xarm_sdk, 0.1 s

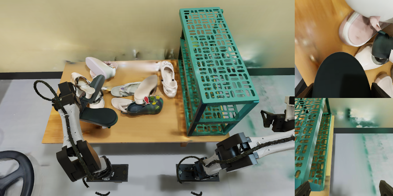R 192 -510 304, 84 0 -55, 0 -100 1, 93. L 275 375 161, 28 24 -93, 92 -36 18, 73. Camera -118 0 981, 50 2 -87, 0 -100 -2
right.set_servo_cartesian([192.5, -509.9, 303.8, 178.7, -56.9, 1.3])
right.set_gripper_position(850)
left.set_servo_cartesian([275.4, 375.3, 161.0, 169.2, -18.8, 72.0])
left.set_gripper_position(666)

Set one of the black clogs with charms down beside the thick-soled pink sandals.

right.set_servo_cartesian([192.5, -509.9, 303.9, 178.8, -56.9, 1.3])
left.set_servo_cartesian([276.3, 413.7, 170.5, 167.2, -23.5, 76.1])
left.set_gripper_position(287)
